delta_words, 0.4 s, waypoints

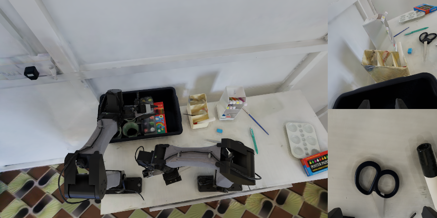R 21 841 151, 17 98 4, -26 0 96, 87. L -49 686 375, 96 21 19, 10 39 -92, 29. Camera 900, -1 87 49, 100 2 0

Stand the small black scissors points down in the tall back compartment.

R left 4 down 47 near 10 ccw 2 open 1 L right 0 open 1
